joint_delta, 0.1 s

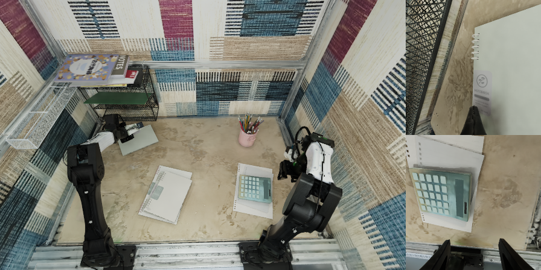R joints -32 94 78 -78 -10 -24, 250 -421 143, 1 17 -99, -13 -98 -17, 60. L joints 7 135 100 -10 11 72, 611 342 51, 70 -11 -70, -68 -38 -63, 0. Camera -116 -61 905, 63 -1 -78, -2 -100 0

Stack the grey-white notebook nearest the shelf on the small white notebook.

R500500500500500500501 L507526533527537530500
